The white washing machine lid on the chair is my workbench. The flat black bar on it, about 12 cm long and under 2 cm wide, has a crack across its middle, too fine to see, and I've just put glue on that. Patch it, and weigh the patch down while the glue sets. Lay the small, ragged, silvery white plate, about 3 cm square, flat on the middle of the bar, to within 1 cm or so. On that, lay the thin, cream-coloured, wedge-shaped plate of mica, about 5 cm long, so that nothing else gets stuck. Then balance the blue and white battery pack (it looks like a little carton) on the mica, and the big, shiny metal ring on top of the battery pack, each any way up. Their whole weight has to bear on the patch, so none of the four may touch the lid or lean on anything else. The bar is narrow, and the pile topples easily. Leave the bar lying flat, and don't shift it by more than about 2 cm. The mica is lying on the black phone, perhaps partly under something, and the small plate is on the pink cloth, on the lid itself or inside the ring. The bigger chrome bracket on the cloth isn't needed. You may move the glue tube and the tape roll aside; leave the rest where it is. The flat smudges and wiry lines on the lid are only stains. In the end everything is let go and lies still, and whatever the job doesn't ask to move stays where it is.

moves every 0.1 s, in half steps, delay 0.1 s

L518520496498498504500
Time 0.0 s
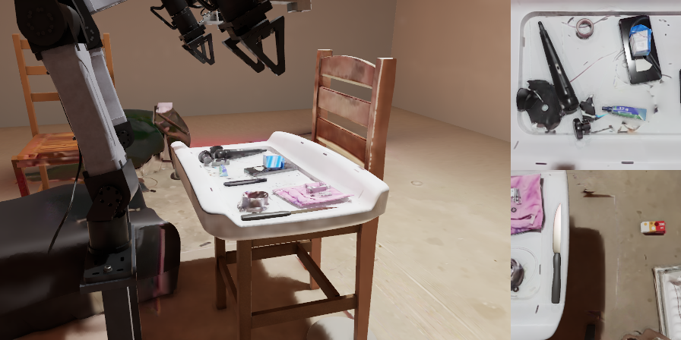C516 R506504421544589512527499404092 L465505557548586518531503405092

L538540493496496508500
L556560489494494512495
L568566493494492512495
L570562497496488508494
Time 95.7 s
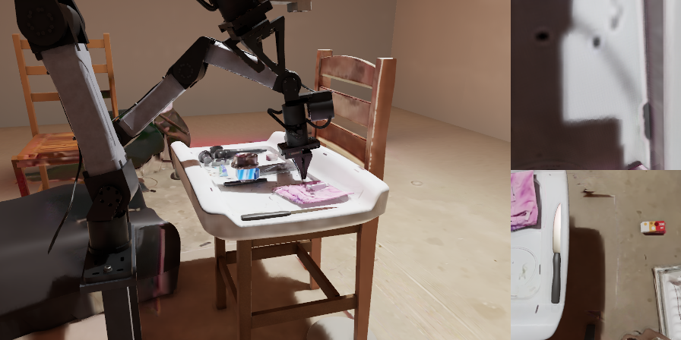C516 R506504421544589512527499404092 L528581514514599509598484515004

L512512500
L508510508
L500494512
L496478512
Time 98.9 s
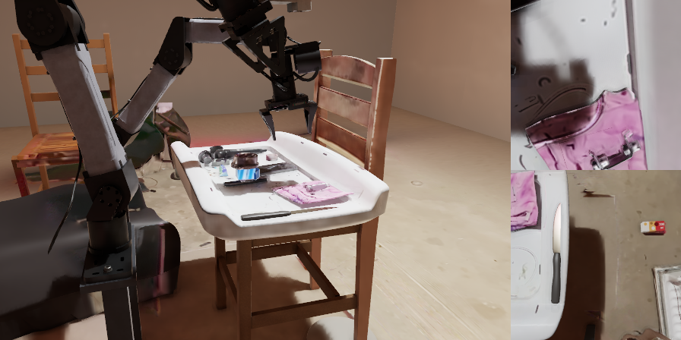C516 R506504421544589512527499404092 L520552514516598507598483515092

L500508500
L500508502
L500506502
L500506502
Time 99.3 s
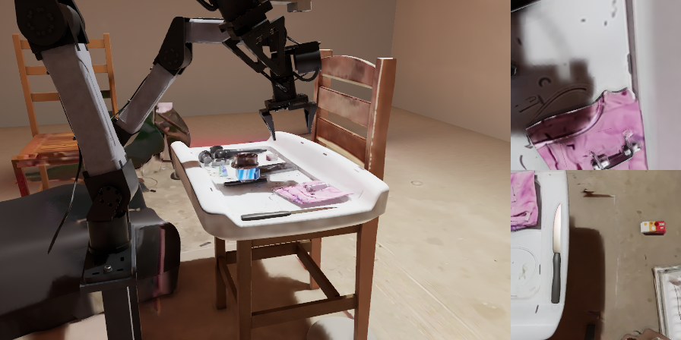C516 R506504421544589512527499404092 L520552514516599507598483515092

L502506500
L502506500
L502504500
L502504500
L502504500
done
